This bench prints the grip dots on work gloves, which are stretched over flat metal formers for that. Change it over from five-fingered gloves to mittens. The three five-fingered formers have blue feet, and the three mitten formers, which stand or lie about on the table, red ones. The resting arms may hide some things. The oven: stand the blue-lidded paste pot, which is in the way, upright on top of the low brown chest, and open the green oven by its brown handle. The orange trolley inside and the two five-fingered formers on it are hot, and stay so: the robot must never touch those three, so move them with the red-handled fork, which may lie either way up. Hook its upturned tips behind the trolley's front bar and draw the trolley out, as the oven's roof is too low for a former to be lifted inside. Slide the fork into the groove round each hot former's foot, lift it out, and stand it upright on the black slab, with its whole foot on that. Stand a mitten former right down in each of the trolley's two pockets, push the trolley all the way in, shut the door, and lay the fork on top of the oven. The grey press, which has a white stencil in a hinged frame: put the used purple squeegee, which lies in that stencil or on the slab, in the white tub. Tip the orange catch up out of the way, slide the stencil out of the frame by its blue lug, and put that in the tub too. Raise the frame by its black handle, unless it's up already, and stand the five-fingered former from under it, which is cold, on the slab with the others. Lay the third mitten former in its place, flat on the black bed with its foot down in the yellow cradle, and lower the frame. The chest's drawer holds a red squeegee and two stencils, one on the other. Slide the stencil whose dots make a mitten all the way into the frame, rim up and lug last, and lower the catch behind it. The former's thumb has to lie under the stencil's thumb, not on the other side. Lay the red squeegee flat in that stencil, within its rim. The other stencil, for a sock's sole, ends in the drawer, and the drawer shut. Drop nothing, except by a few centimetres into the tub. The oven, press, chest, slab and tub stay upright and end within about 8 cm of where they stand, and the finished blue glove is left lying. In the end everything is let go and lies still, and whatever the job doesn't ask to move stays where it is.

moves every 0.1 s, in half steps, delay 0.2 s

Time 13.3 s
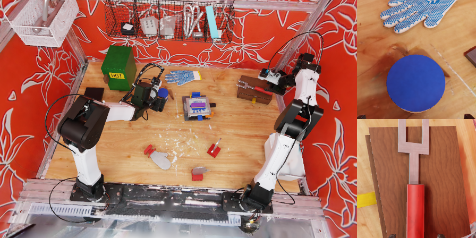C560 R614688409472585545540468586034 L479698400538560571588499453081

L365410498490482503488
L363414504493482502488
L358430508496482501488
L355446509497482501488
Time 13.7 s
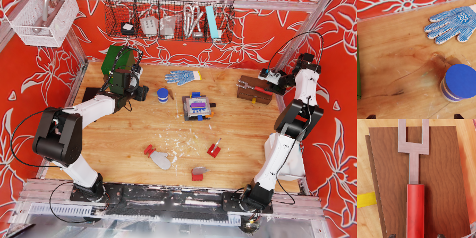C560 R614688409472585545540468586034 L459681401530560574593499463065

L352476512499480502488
L355494515501480503493
L382518512499484502500
L402538513499486502500
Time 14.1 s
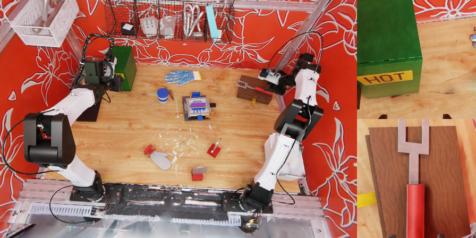C560 R614688409472585545540468586034 L430672406517560578598499480045

L441540511498492499500
L463530508500494500500
L487514502
L498506499
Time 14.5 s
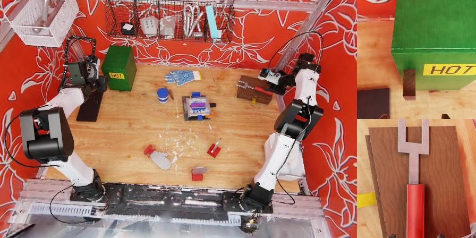C560 R614688409472585545540468586034 L412678408508562578599500490044

L501504496
L502506494
L503508492
L503508492
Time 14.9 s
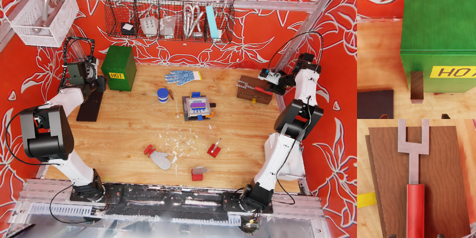C560 R614688409472585545540468586034 L411678409508561579600500490044

L503508492
L503508492
L503508492
L503508492
L503508492
L503508492
L502506494
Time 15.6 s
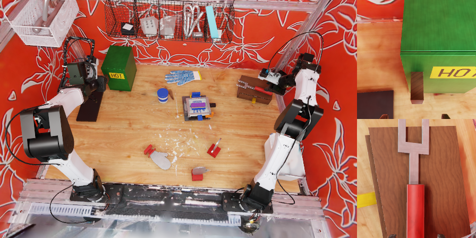C560 R614688409472585545540468586034 L411678409508561579600500490044

L502502494
L502504494
L502502494
L502504494
L502502494
L502502494
L501502496
L501502496
L502502494
L502502494
L504504520504500499500
L506506542508498501500
L508506545508498501500
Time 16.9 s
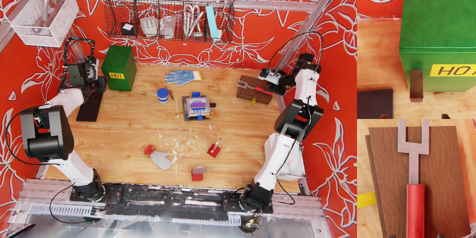C560 R614688409472585545540468586034 L411679409508561579600500490044

L506504544506498500500
L509496541506498500500
L509496541507498498500
L510498531
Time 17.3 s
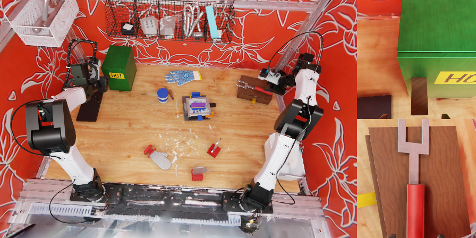C560 R614688409472585545540468586034 L411683413508561579599500490044

L509502524
L509500522503498499500
L509498524
L509496522
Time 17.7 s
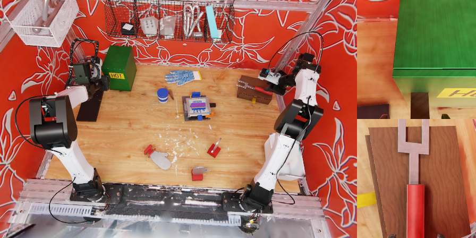C560 R614688409472585545540468586034 L411686417508561579599499490044

L509494516
L508490513
L506490508502500501500
L503496503
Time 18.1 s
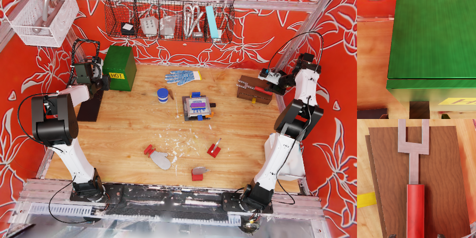C560 R614688409472585545540468586034 L412688419509561579599499490044

L502498501498500499500
L500498500497498501495
L502498501497500501495
L504498501497500501492
L504498501499500502492
L506498502500500500492
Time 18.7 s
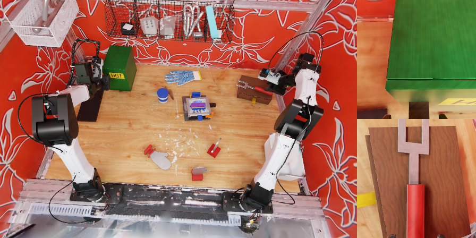C560 R614688409472585545540468586034 L412688419509561579599499489038

L504498501500500500492
L504498501500500500492
L506498502500500500492
L506498502500500500492
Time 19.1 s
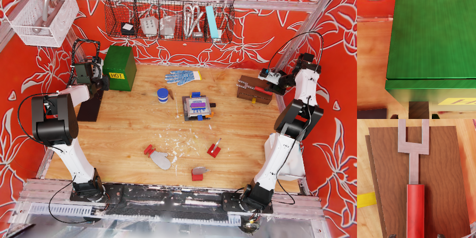C560 R614688409472585545540468586034 L412688419509561579599499489027

L506498502500500500492
L506498502500500500492
L501498503499498502493
L499498502499498502494
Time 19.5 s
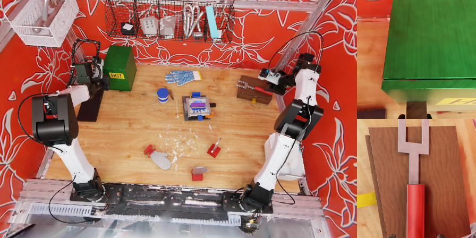C560 R614688409472585545540468586034 L412688419510561579599499489015

L497498501499498502495
L497498501499498502495
L497498501499498502506
hold
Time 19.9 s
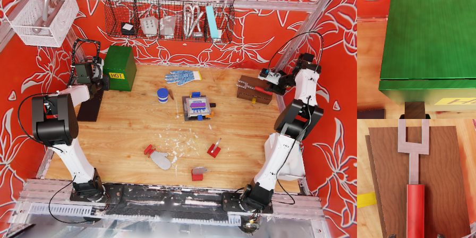C560 R614688409472585545540468586034 L413688419510561579599499488014

hold
L497498501
L496498501
L497498501
L497498501
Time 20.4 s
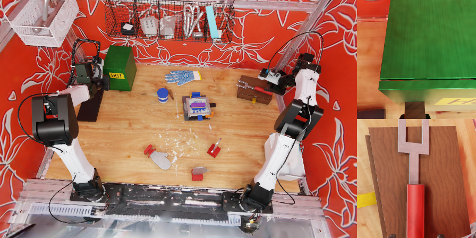C560 R614688409472585545540468586034 L413688419510561579599499488014

L497498501
L496498501
L497498501
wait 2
L497498501
L489484488504474499500
L484472473509450499500
L485476457508438496500
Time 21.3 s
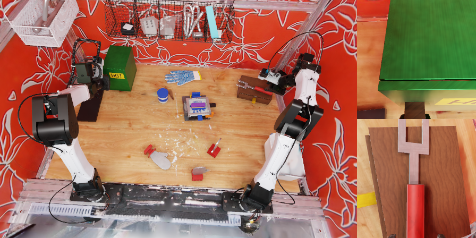C560 R614688409472585545540468586034 L413688419509561579599499489014

L484478448508432496500
L487486445505434498500
L487492440503434499500
L490494437501436498500
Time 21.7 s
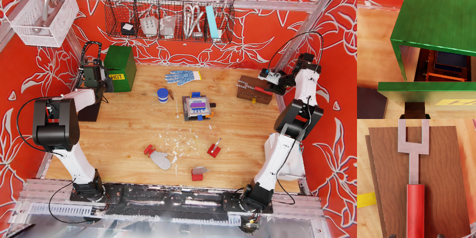C560 R614688409472585545540468586034 L414688413490562578599500512014

L491496435500436500500
L495500441500438500500
L501504448499440502500
L500504456497450501500
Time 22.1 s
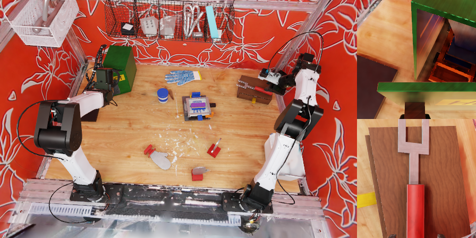C560 R614688409472585545540468586034 L416688407471562573593500538014

L500504462497460501500
L497504465497464503500
L497504465497466503500
L498504463496466505500
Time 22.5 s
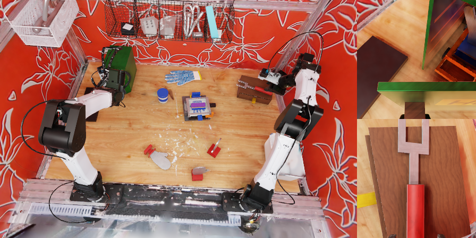C560 R614688409472585545540468586034 L419688403457562566584500554014

L498504463494466504500
L502502471496472505500
L507500479496476505500
L501498484498484506500
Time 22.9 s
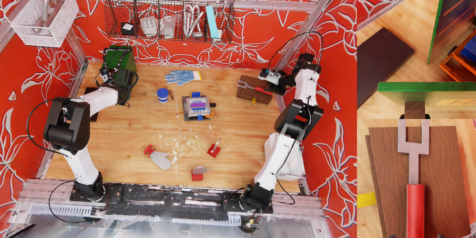C560 R614688409472585545540468586034 L422687400448562559575500566014

L498498487498488506500
L493502489499494502500
L494504494502496501500
L494502494502496501520
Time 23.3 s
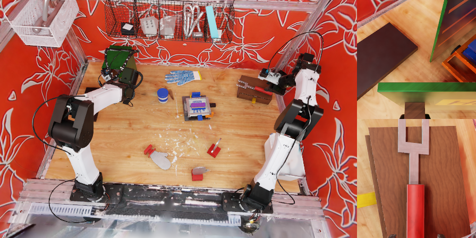C560 R614688409472585545540468586034 L423687400445562555571500571014

L494504494502496501520
L494504494500496500513
L493506491
L494506492
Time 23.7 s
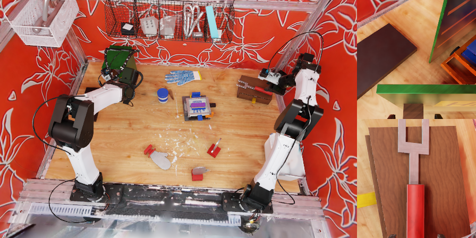C560 R614688409472585545540468586034 L423687400445562556570499571033

L495506490
L495506490
L495506490
L495506490
L495506490
L495506490
L495506490
L497506490
L497506490
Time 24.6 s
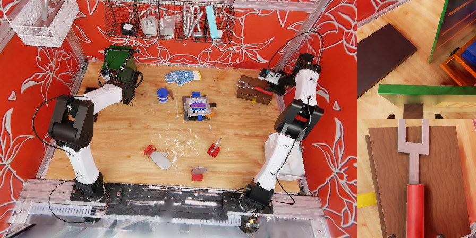C560 R614688409472585545540468586034 L423687400445562556570498571033

L496506492
L494506492
L496506492
L496506492
L496506492
L503492480494502504500
L509478469492502506500
L523468464490520503495
L538456462492538499495
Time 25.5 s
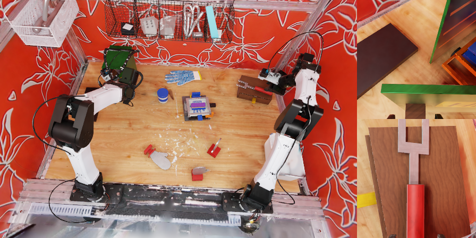C560 R614688409472585545540468586034 L423687399444562555570499572033

L528450467492566493492
L514456477491588490492
L498470482490602492492
L489476490491608495492
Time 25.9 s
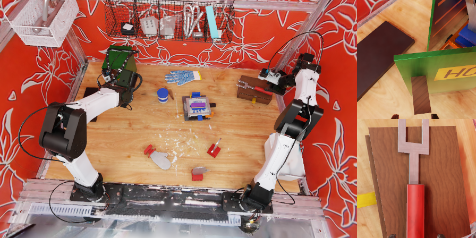C560 R614688409472585545540468586034 L426683394451564559578502563027

L494474506495612496492
L500470519501614498492
L492474535503606497493
L484472545506596496495
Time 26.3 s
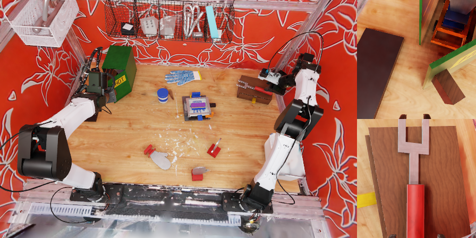C560 R614688409472585545540468586034 L417681390483572568598502522013

L504470567508570496495
L530478574508546496495
L560480546508518496500
L571478520508494494500
